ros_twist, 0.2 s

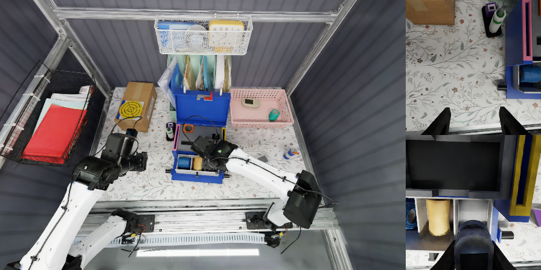R 239 -62 117, 26 -1 -97, -9 -100 -1, 36. L 236 243 205, 48 -4 -88, -8 -100 0, 59. Camera 1 1 850, 46 -2 -89, -3 -100 1

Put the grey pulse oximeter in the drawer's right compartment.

right_twist: {linear: {x: -0.001, y: 0.002, z: -0.015}, angular: {x: 0.01, y: 0.04, z: -0.01}}
right_gripper: {position: 0.031}
left_twist: {linear: {x: 0.000, y: 0.000, z: 0.000}, angular: {x: 0.00, y: 0.00, z: 0.00}}
left_gripper: {position: 0.059}
